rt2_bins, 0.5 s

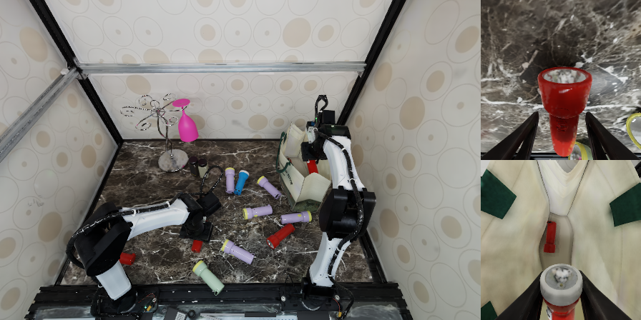R 462 -349 205, 44 -1 -90, 6 -100 4, 47. L 204 90 26, 1 3 -100, -19 -98 -3, 68. Camera -120 -59 878, 64 -2 -77, -1 -100 1

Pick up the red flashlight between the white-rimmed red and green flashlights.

0 121 125 74 117 151 125 169 127 129 127 129 129 127 89
